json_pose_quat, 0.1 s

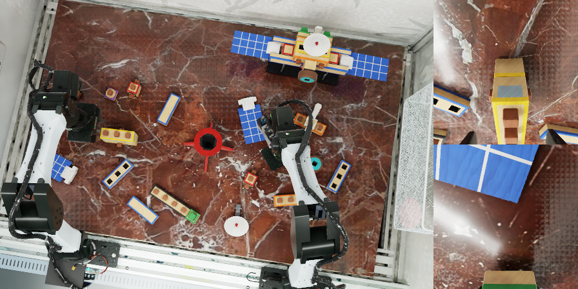R 350 -207 25, 0 0 -100, 62 -79 0, 30. L 336 306 103, 0 -25 -97, 100 3 -1, 47. Camera 126 -62 1361, 17 3 -98, 15 -99 0
{"right": {"position": [0.350, -0.207, 0.025], "rotation": [0.000, -0.945, -0.328, -0.002], "gripper": 0.030}, "left": {"position": [0.336, 0.306, 0.103], "rotation": [0.085, 0.690, 0.714, -0.090], "gripper": 0.047}}

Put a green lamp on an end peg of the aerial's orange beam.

{"right": {"position": [0.365, -0.230, 0.061], "rotation": [-0.002, -0.925, -0.381, 0.003], "gripper": 0.000}, "left": {"rotation": [0.086, 0.690, 0.714, -0.089]}}
